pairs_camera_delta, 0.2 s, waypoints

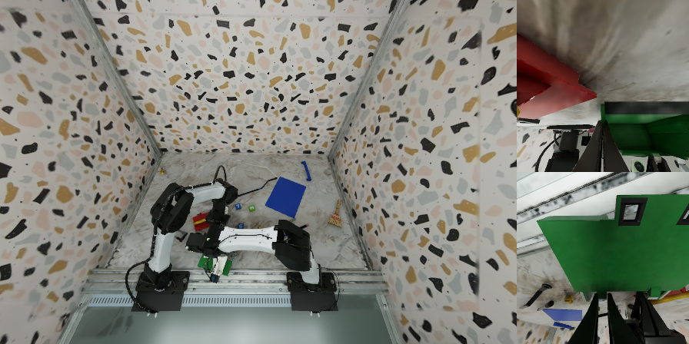R -130 331 765, 4 44 90, -96 -22 15, 12. L -199 285 858, -16 92 35, 97 22 -13, 4. Camera 872, 4 -64 -76

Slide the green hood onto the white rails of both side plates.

R: position x=+3 y=-11 z=+10 rotation rx=+0.4 ry=-0.3 rz=-0.4 grip=-12 | L: position x=+0 y=+0 z=+0 grip=-4
